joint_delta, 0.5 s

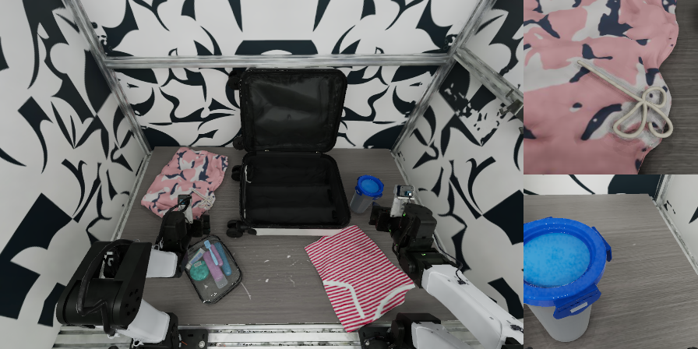R joints 0 60 23 11 12 0, 335 -340 154, 88 -21 -43, -19 -98 9, 82. L joints -2 92 19 46 -2 1, 370 298 60, 88 0 -47, -1 -100 -3, 94. Camera -50 65 800, 63 -1 -78, -1 -100 1

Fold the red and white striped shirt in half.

R317438548192226229477
